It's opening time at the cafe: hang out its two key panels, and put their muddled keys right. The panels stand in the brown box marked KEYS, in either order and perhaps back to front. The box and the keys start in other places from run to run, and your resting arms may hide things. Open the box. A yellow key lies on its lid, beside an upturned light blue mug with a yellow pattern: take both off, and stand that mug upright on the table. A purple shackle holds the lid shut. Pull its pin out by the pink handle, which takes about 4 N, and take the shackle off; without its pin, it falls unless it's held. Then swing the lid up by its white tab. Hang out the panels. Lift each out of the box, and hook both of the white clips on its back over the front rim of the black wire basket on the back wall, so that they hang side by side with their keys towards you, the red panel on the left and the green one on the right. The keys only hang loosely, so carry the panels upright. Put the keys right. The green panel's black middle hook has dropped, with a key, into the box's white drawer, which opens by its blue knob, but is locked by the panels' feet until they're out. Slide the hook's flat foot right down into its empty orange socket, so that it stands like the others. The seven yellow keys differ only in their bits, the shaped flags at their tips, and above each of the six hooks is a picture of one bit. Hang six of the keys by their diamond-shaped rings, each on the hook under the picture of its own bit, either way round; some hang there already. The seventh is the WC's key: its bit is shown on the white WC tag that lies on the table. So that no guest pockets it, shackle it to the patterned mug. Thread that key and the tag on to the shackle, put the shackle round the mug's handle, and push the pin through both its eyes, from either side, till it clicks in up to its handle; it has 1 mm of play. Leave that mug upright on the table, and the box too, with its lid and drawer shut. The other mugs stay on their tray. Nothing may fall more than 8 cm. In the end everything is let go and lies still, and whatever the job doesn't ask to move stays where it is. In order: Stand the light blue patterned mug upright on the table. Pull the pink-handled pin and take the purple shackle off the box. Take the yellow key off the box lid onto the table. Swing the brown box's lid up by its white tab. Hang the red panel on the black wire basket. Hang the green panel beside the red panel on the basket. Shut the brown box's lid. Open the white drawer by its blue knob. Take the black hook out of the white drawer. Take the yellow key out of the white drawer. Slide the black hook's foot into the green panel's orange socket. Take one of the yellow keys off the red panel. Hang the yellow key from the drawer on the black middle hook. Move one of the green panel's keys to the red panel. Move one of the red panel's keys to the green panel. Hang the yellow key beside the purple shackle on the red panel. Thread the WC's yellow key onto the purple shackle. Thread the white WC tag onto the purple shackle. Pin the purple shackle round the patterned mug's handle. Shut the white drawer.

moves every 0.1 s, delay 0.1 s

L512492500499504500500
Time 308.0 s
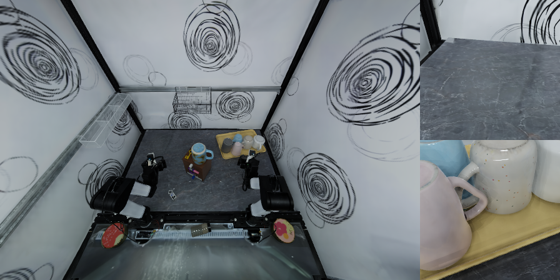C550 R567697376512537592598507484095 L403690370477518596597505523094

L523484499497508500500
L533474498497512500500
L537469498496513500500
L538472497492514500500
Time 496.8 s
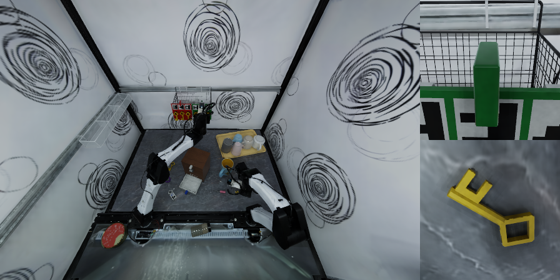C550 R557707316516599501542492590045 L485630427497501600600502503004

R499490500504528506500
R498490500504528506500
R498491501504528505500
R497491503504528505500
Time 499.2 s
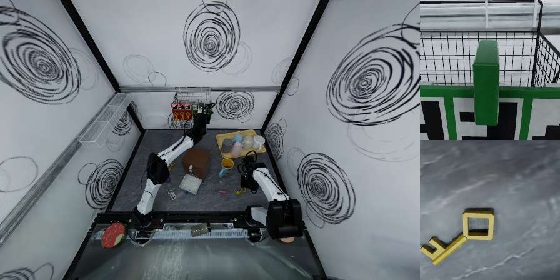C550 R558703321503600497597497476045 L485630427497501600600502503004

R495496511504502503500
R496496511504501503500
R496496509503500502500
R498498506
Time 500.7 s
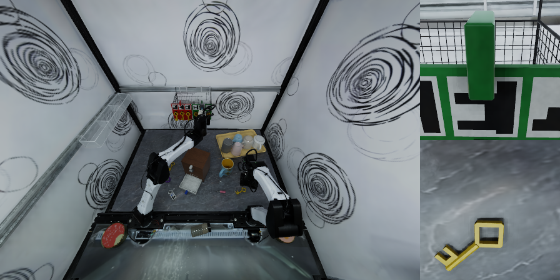C550 R556702324500600500597500474045 L485634427497502600600503503004

L499502502
L498502502
L498504502
L498507502
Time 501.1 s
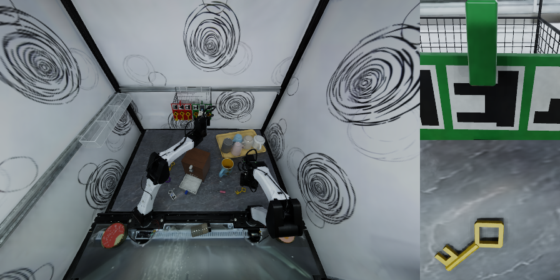C550 R556702324500600500597500474045 L485635427497500600600501503004

L498508502
L498508502
L499508502498502502497
L499508502497502502497
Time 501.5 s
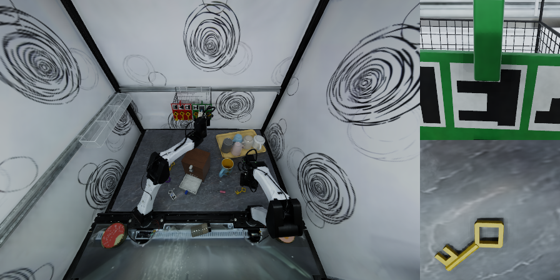C550 R556702324500600500597500474045 L485635427496498600600500504004

L499508502497502503497
L499508502497502503497
L498508502496502503497
L498508502496502503497
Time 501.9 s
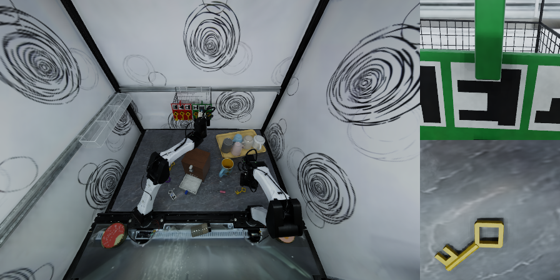C550 R556702324500600500597500474045 L485635427496497600600499504004

L499508502496502503497
R501511500 L501505500496502503497
R501522500 L503503499495502503497
R502533500 L502503499495502503515
R502539498 L502503499495502503515
R502536501 L502499488497502501511
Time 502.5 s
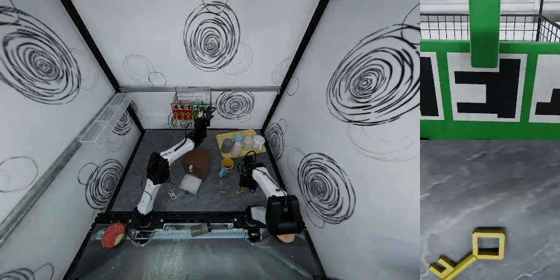C550 R557707324500600499597499474045 L485637427497500600600501503012

R502532504503500500500 L502495478
R502527505504500500500 L496492471499501502529
R502523504503500500500 L492478468503501502529
R501516503 L479466474506501507515
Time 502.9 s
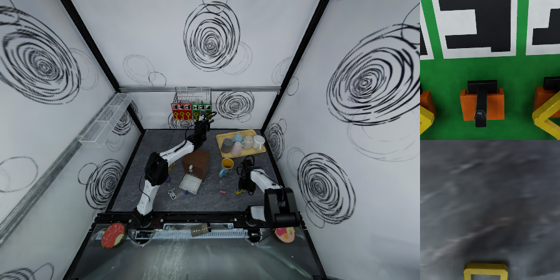C550 R557716324500600499597499474045 L485645423498507600600508501039

R501510501 L466463483507500512500
R501507499 L461467488506500517500
R501506496 L457473492505500520500
R502506495 L458477492504501522500
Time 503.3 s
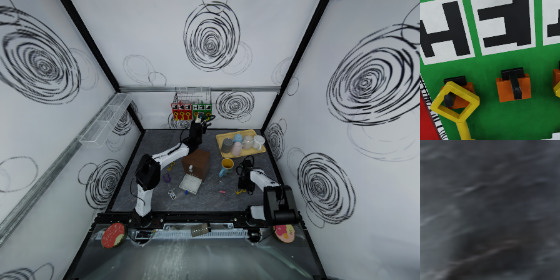C550 R557718326500600501597500474045 L476641417497505600597525501046

R502506494 L462478491504502522500
R501504495 L465477490504503523500
R501502497 L465477490504503523500
R501502498 L464477490504503523500
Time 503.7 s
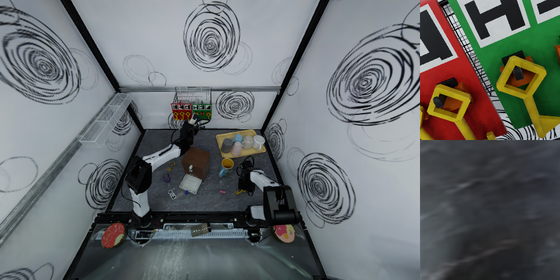C550 R557719325500600501597500474045 L465642415497506600589545500046

R501502498 L465478490504503522500
R500502498 L476479492504503516500
R500502498 L481480497505503513500
R501502498 L484481501504504511500
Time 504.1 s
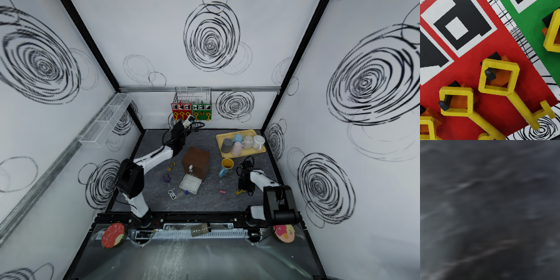C550 R557719325500600501597500474045 L455640413498506600577563498046

R501502498 L485483502504503509500
R500502498 L488482504504502505500
R500502498 L494482504504502502500
R501502498 L497482505504502500500
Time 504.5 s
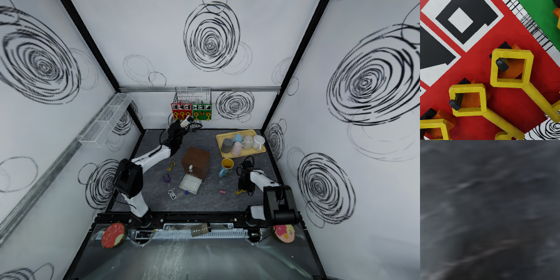C550 R557719325500600501597500474045 L452641415499506600570571497046

R501502497 L497481508504501499500
R500502497 L497481511504501498500
R501502497 L497482513504500498500
R501502498 L498486512503501498500
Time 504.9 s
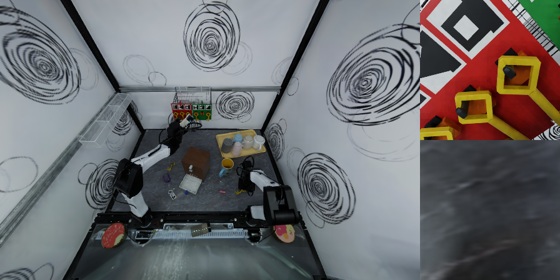C550 R557719325500600501597500474045 L451638417500504600570571497046

R501502498 L498490509
R500502498 L498489506
R501502498 L499487505
R501502498 L499487505
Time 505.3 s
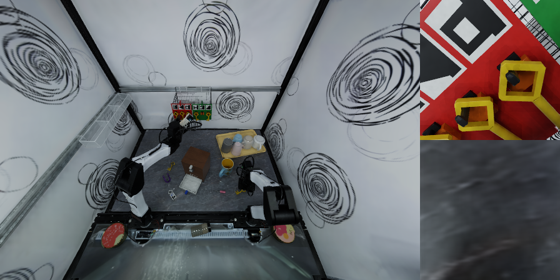C550 R557719325500600501597500474045 L451639418501504600570572497046

R501502497 L498487505
R501502497 L498490504
R500502498 L498496502
R501502498
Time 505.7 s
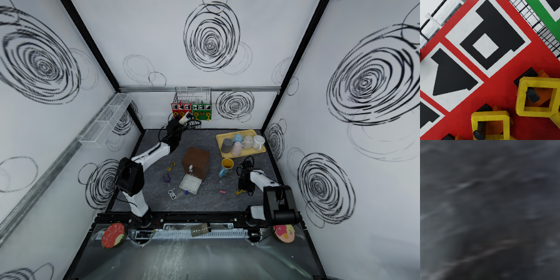C550 R557719325500600501597500474045 L451635419501501600571571498046

R501502498 L501502500
R501502498 L501502500
R501502497
R500502497
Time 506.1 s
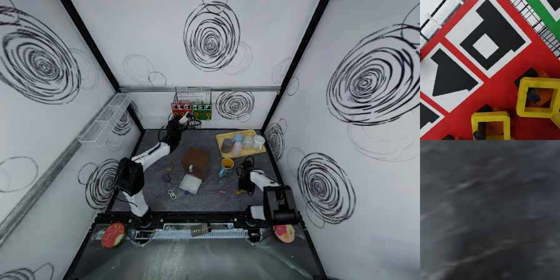C550 R557719325500600501597500474045 L451636419501502600571571498046

R500502497
R501502498
R501502498 L500500505500499499500
R501502498 L500500510499498498500
R500502498 L500500509499498498500
R500502497 L498502509499497498500
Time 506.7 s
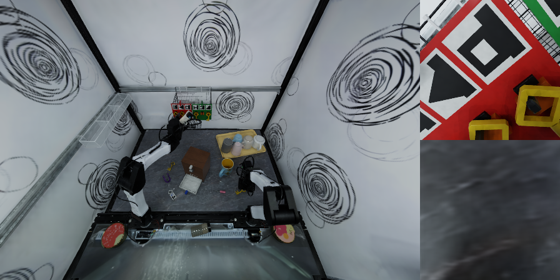C550 R557719325500600501597500474045 L452636421501502600572570498046

R501502498 L496502508499497498500
R501502498 L496501509499497498500
R501502498 L495501509499497498500
R500502498 L495501509499497498500
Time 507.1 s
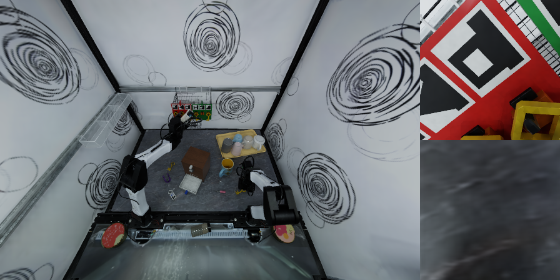C550 R557719325500600501597500474045 L452636424501503600573568497046

R500502497 L495501509499497497500
R501502497 L495502507499497498500
R501502497 L495502504500497499500
R500502498 L495501501
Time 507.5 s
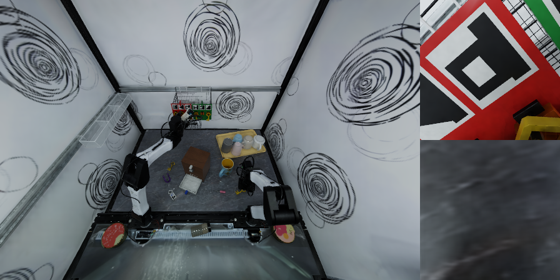C550 R557719325500600501597500474045 L452636426500504600574567498046

R501502498 L495500501
R501502498 L495499500
R500502498 L495500500
R501502498 L496499500
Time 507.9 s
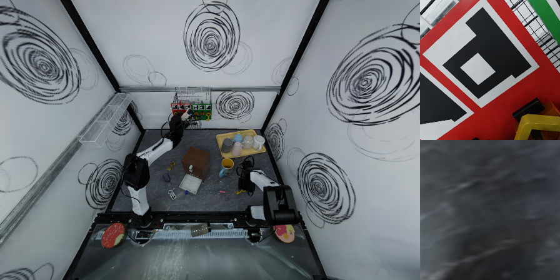C550 R557719325500600501597500474045 L452636426499504600574567498046

R501502497 L497500500
R500502498
R500502498
R501502498
